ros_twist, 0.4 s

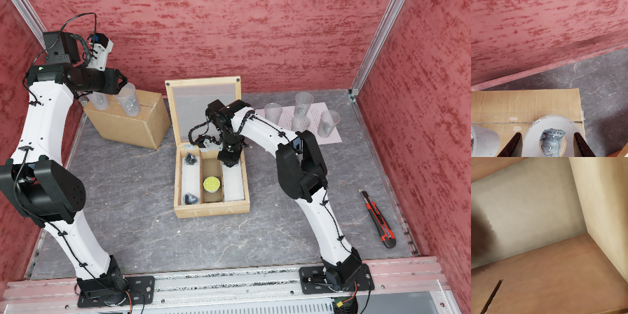R 382 -25 45, 1 7 -100, 96 -29 -1, 27. L 530 297 292, 73 -26 -63, -32 -95 2, 43. Camera -114 -22 821, 55 -2 -83, -5 -100 -1

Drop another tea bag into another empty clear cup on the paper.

right_twist: {linear: {x: -0.001, y: -0.002, z: 0.033}, angular: {x: -0.01, y: 0.00, z: 0.01}}
right_gripper: {position: 0.000}
left_twist: {linear: {x: -0.096, y: -0.005, z: 0.046}, angular: {x: 0.01, y: 0.00, z: -0.02}}
left_gripper: {position: 0.063}
